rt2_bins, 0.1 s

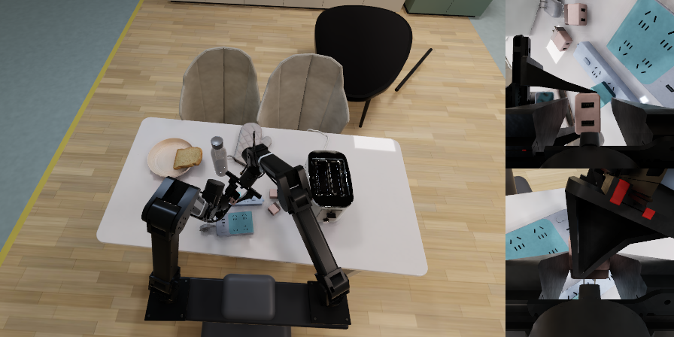R 355 76 141, -47 55 -69, 47 82 34, 40. L 346 73 140, 47 -43 -77, -53 57 -63, 53. Camera -93 8 1131, 51 -1 -86, 2 -100 2

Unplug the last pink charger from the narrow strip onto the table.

0 128 129 129 129 128 128 255 126 130 132 128 128 128 91
